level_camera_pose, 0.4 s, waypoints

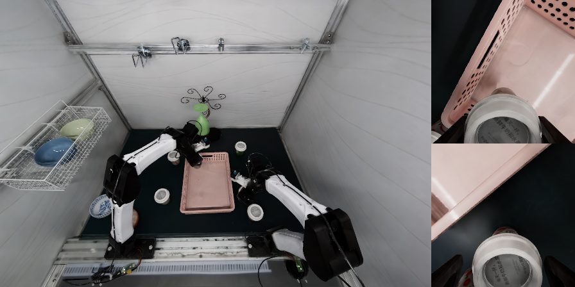R 152 720 287, -20 97 14, 60 1 80, 94. L -107 669 454, 26 95 17, 54 0 -84, 73. Camera 794, 0 76 65, 100 0 0
R538680322480597514560501580094 L473667364526595517554500416073

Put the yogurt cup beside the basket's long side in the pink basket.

R538681323481597514561500579095 L475680364528595515549500413070
